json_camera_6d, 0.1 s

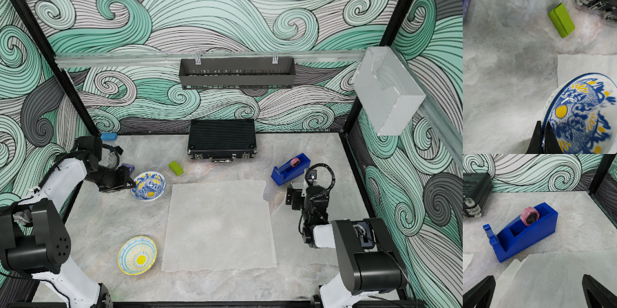R 260 120 945, 10 -43 90, 100 3 -9, 93. L -340 105 909, 39 33 86, 91 -26 -31, 5. Camera 896, -1 -65 -76
{"right": {"position": [0.260, 0.120, 0.945], "rotation": [-0.013, -0.902, -0.430, 0.995, 0.030, -0.094], "gripper": 0.093}, "left": {"position": [-0.340, 0.105, 0.909], "rotation": [-0.123, -0.908, 0.402, 0.912, -0.262, -0.314], "gripper": 0.005}}

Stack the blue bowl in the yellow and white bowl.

{"right": {"position": [0.260, 0.120, 0.945], "rotation": [-0.013, -0.902, -0.431, 0.995, 0.030, -0.095], "gripper": 0.093}, "left": {"position": [-0.335, 0.139, 0.866], "rotation": [0.030, -0.916, 0.399, 0.888, -0.159, -0.432], "gripper": 0.000}}
